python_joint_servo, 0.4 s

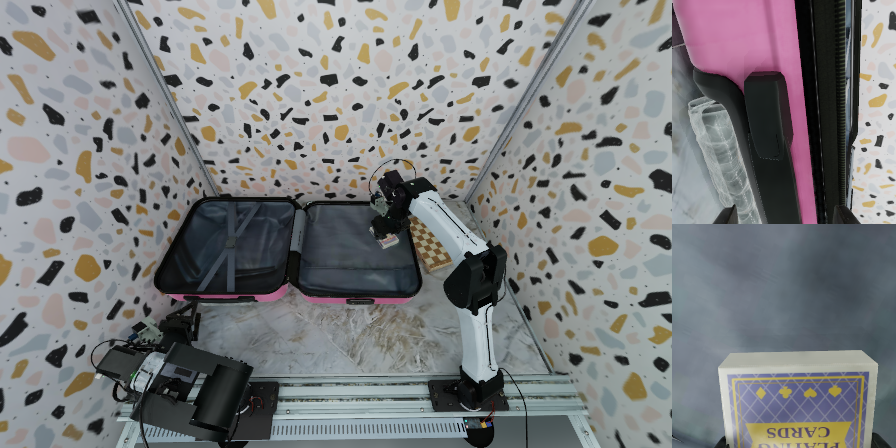R joints 23 128 129 -78 -1 -3, 441 -119 162, 20 10 -97, 43 -90 0, 60. L joints 77 67 20 -14 66 -24, 198 461 104, 94 -3 -34, 34 -13 93, 47. Camera -58 62 802, 64 -2 -77, -1 -100 1
right.servo_j([0.395, 2.230, 2.251, -1.368, -0.017, -0.048])
right.gripper.move(0.060)
left.servo_j([1.341, 1.164, 0.351, -0.248, 1.155, -0.421])
left.gripper.move(0.047)

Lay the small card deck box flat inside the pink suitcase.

right.servo_j([0.406, 2.266, 2.102, -1.219, -0.009, -0.028])
right.gripper.move(0.046)
left.servo_j([1.377, 1.303, 0.371, -0.246, 1.219, -0.434])
left.gripper.move(0.044)
